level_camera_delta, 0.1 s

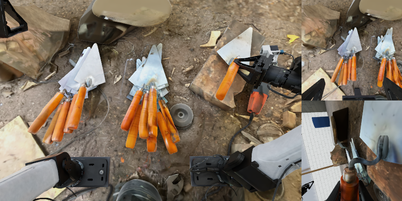R 294 513 282, -78 33 53, 22 94 -26, 29. L -277 244 211, 2 90 44, 100 -2 1, 95. Camera 667, 0 96 29, 100 0 0

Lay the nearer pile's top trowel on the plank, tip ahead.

R501499499501500500471 L500500500
